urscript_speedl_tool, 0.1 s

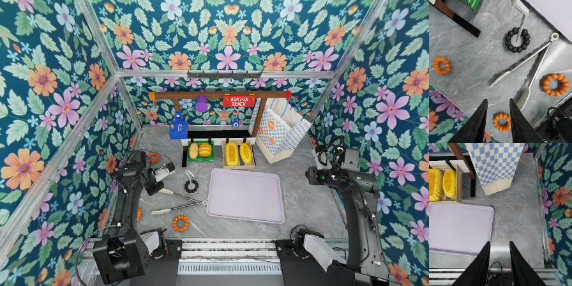R 406 645 358, -1 83 56, 100 1 0, 33. L -243 748 361, 18 93 31, 60 15 -79, 35. Camera 901, 1 78 63, 100 -1 0

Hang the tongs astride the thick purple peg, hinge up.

speedl(in_tool([0.000, 0.000, 0.000, 0.00, 0.00, 0.00]), a=5) # right
rq_move(166) # right
speedl(in_tool([-0.063, 0.050, 0.028, -0.19, -0.12, 0.20]), a=5) # left
rq_move(161) # left
